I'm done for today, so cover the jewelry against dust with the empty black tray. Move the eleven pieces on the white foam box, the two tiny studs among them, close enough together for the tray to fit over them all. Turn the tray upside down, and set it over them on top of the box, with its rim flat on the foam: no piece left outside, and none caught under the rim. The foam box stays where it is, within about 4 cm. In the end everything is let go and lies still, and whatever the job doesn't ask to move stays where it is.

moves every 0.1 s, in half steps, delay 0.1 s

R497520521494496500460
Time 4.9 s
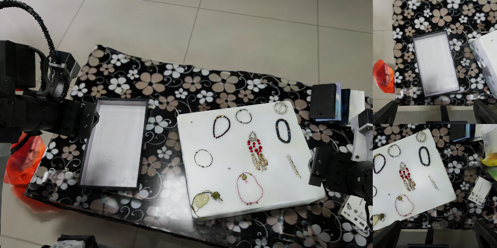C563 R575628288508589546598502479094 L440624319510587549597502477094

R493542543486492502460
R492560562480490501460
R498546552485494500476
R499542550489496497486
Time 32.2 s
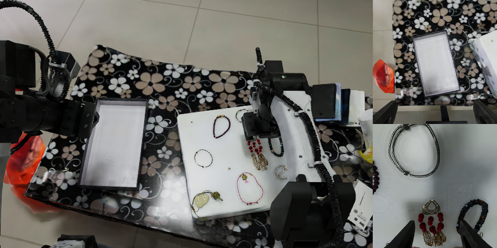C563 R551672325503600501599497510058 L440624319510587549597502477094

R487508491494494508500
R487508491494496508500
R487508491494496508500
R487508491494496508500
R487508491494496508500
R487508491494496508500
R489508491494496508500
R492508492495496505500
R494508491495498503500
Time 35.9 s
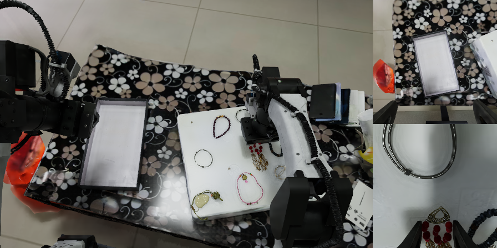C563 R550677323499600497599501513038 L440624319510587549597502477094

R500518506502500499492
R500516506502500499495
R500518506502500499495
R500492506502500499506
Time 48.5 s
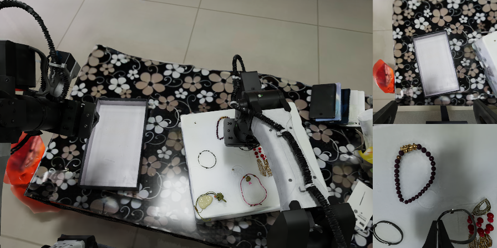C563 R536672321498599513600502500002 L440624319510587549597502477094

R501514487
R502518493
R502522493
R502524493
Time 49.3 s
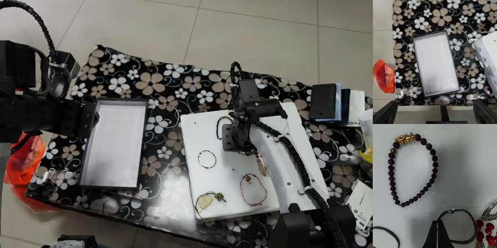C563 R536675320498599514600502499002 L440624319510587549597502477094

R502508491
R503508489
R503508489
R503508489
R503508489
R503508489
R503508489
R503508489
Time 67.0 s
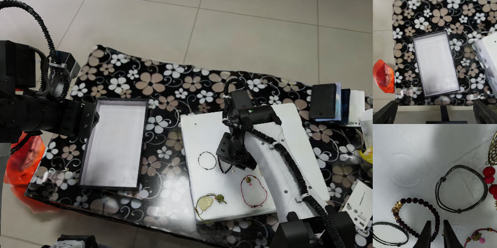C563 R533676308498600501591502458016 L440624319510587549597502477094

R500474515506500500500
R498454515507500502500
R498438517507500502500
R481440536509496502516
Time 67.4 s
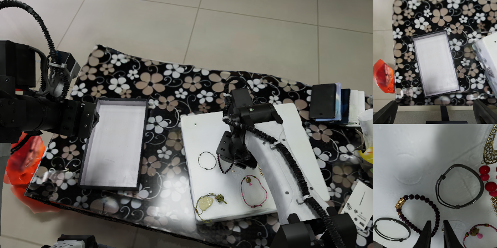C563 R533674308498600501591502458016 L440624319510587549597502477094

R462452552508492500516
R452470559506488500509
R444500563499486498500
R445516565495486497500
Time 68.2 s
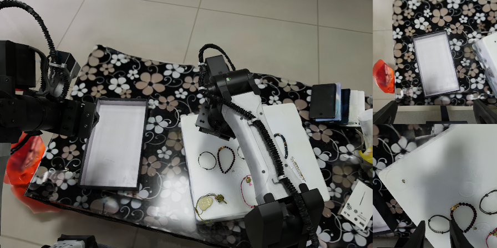C563 R518663326495599510595508469031 L440624319510587549597502477094

R453534556499484498500
R464548543497486497500
R473554536497488497500
R474550536499490496500
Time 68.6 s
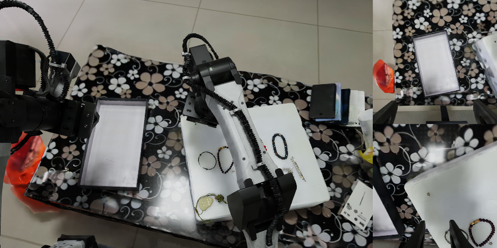C563 R510665334494599512597509476031 L440624319510587549597502477094

R478542533501490498500
R484542525501492498500
R491542519
R495546518
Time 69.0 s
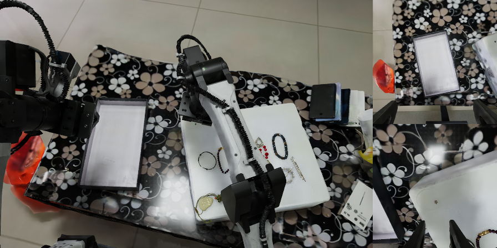C563 R508668336494599511598508480031 L440624319510587549597502477094

R495544520
R492540525
R491526529511498501500
R490514532513498503500
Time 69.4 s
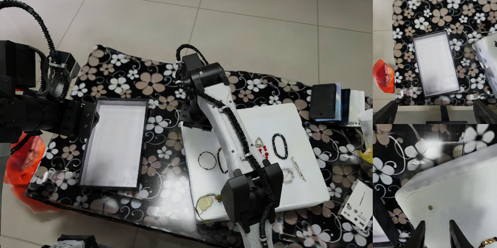C563 R509675334496600505598505480031 L440624319510587549597502477094

R492504531513498503500
R491496529513498503500
R491496527513498503500
R493496527513498503500
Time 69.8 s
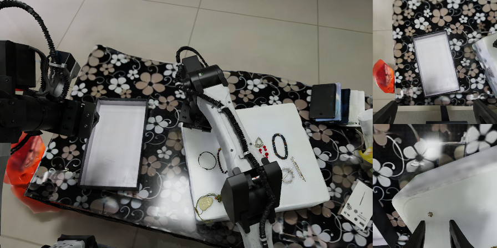C563 R508676334496600505598505480031 L440624319510587549597502477094

R493496527513498503500
R492496525513498501500
R492494525511498501500
R492494525513498503500
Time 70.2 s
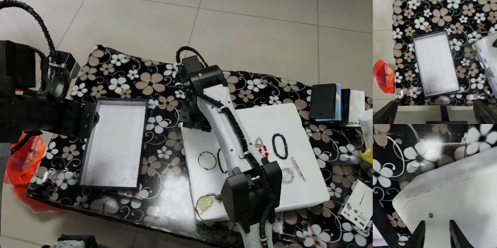C563 R508677335496600506598505480031 L440624319510587549597502477094

R492492525513498503500
R493494527513498503500
R492494525511498501500
R492494525511498501500
R492492525513498503500
R493494527513498503500
R493494527513498503500
R492494525511498501500
R492494525511498501500
R492494525511498501500
R493494527513498503500
R493494527513498503500
R493494527513498503500
R494496524511498501500
R494494522511498501500
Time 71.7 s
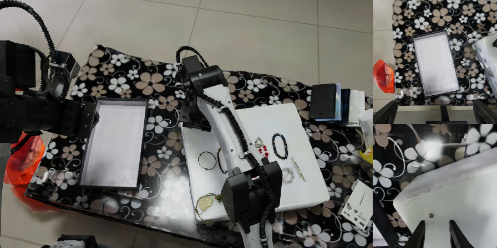C563 R508677335496600506598505480031 L440624319510587549597502477094

R493496521511498501500
R495496520509498502500
R495496520509498502500
R495496518508500500500
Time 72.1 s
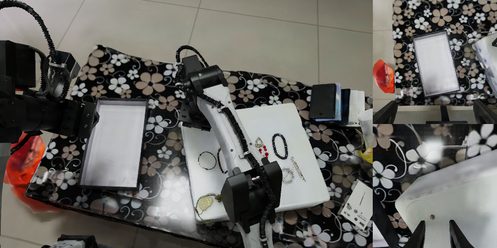C563 R508677336496600507598506480032 L440624319510587549597502477094

R495494518509500502500
R494498522509500502500
R492502525509500502500
R492504525508500500500
R492506525508500500500
R492506525509500502500
R492510523506500500500
R494510522506500500500
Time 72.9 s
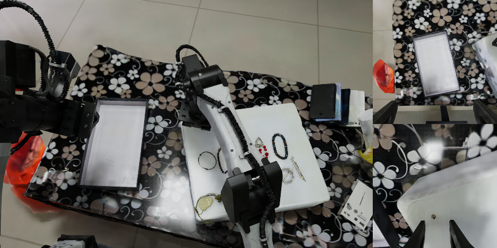C563 R508676336495600508598506480032 L440624319510587549597502477094

R494510522506500500500
R494510522506500500500
R493510521506500500500
R493510521506500500500
R494510522506500500500
R493510521506500500500
R493510521506500500500
R493510521
R493510521
R495510520
R495510520
R493510521
R495510520
R495510520
R495510520
R495510520
R495510520
R495510518
R496510516
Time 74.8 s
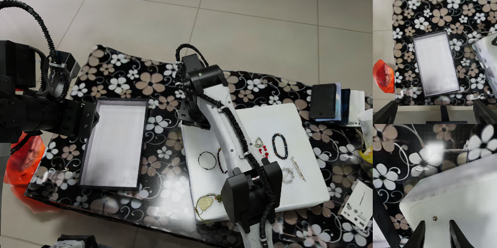C563 R508676337495599509598507480032 L440624319510587549597502477094

R496510516
R496510516
R495510514
R495512520
R492512525506500500500
R494518522
R496530516
R497536511499500498500
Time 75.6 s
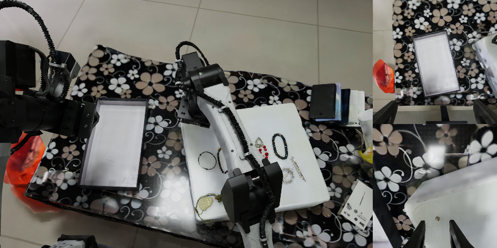C563 R507675338494599512598508480032 L440624319510587549597502477094

R498534509497500497500
R498528509
R498528509
R498528509497500497495
R498528509497500497495
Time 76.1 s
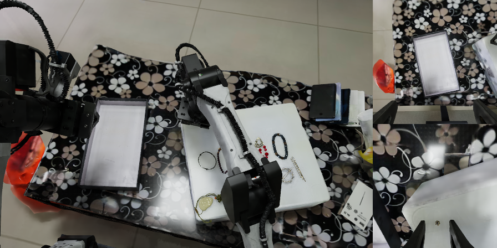C563 R507677338494599511598508480031 L440624319510587549597502477094

R498528509497500497492
R498528509497500497492
R496528509498500499492
R498528507497500497492
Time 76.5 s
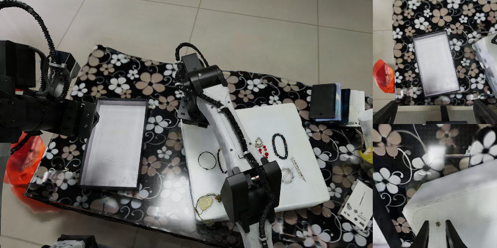C563 R507677339494599512598508480021 L440624319510587549597502477094

R499528504497500497492
R499528504497500497493
R497528505498500499495
R497528505498500499495
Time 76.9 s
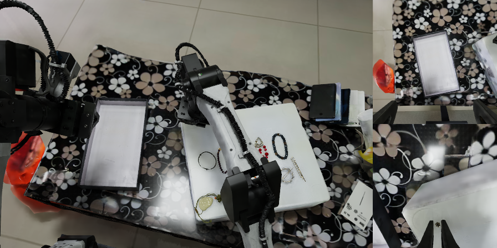C563 R507677339494599512598508480009 L440624319510587549597502477094

R497528505498500499495
R499528502495500497495
R499528502495500497495
R499526502495500497495
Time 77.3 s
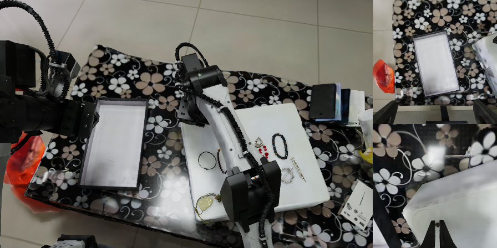C563 R507677339494599512598508480006 L440624319510587549597502477094

R499492502500500500506
R499458502504500501500
R505454474
R517458440499500498500
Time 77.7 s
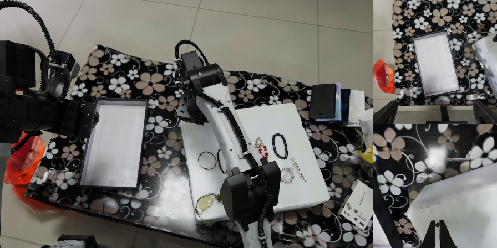C563 R506675340494599514598509481007 L440624319510587549597502477094

R525466415
R522452421506500500500
R519446433514500505500
R520458435514500505500
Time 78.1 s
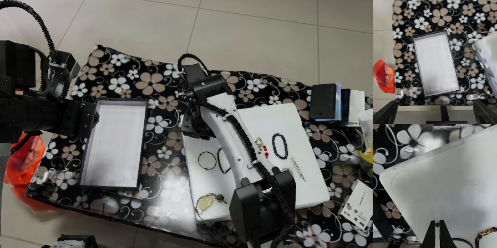C563 R511674325497600505598504481007 L440624319510587549597502477094

R517474441511502503500
R513486449511502503500
R510490460511502503500
R508490469511502503500
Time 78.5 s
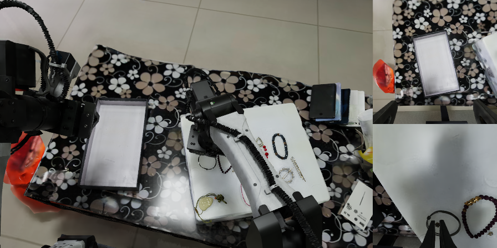C563 R514673313497600505598504482007 L440624319510587549597502477094

R507484479511504503500
R505482486511504503500
R503486495511504503500
R502492499509504502500
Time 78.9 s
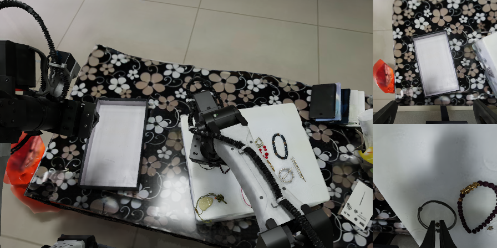C563 R515674308496600506598505482007 L440624319510587549597502477094

R501496504509504502500
R501498504509504502500
R501500504509504502500
R501498504509504502500
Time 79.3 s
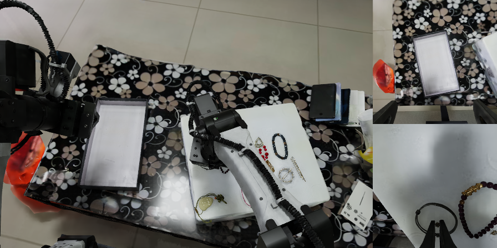C563 R515677308496600507598505482007 L440624319510587549597502477094

R501492504509504502500
R501492504507504502500
R501492504506504500500
R501492504506504500500
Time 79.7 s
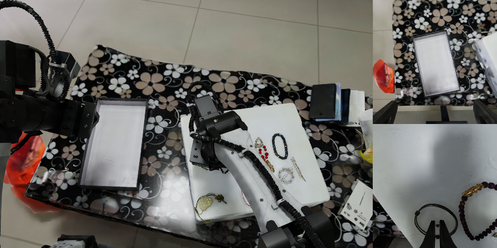C563 R515677308496600508598506482006 L440624319510587549597502477094

R501492504506504500500
R501492504506504500500
R501492504506504500500
R501492504506504500500
R501492504
R501492504
R501492504
